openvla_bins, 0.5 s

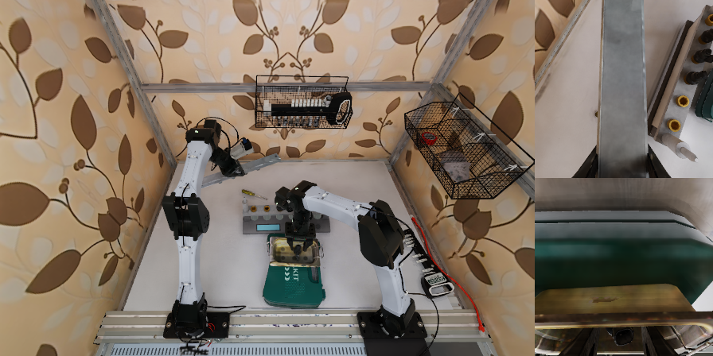R 111 249 837, -1 86 51, 100 5 -6, 40. L -105 -29 908, 53 38 75, 42 66 -63, 38. Camera 879, -1 -67 -75

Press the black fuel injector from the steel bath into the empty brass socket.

128 128 128 128 128 128 101 128 128 128 128 128 128 0
